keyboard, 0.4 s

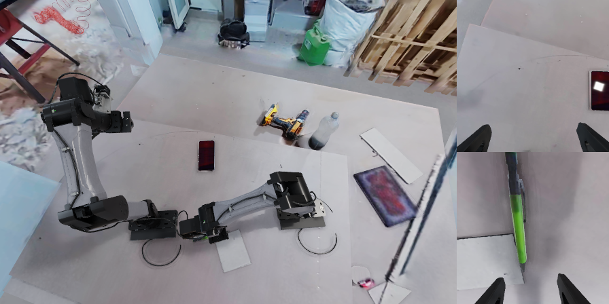R -57 847 97, 3 100 1, -25 0 97, 56. L -399 584 411, -5 87 49, 100 2 8, 92. Camera 910, -2 89 46, 100 2 0

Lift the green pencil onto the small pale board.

R> a7 f30 s10 q1 x6
